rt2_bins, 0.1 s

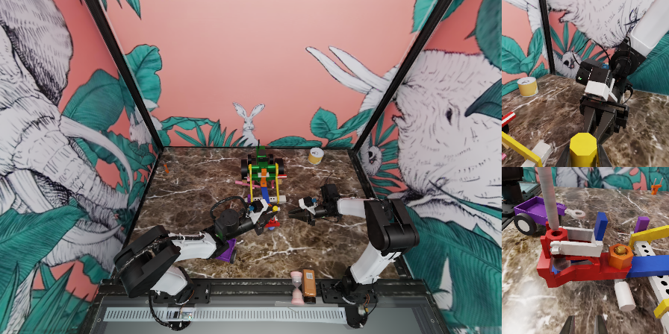R 272 -115 87, -2 97 -26, 100 2 3, 14. L 232 -25 198, 44 -90 -1, -90 -44 -3, 17. Camera -118 71 880, 63 -2 -77, 0 -100 2

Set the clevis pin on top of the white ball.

0 128 128 128 128 128 128 216 128 128 125 128 128 128 255
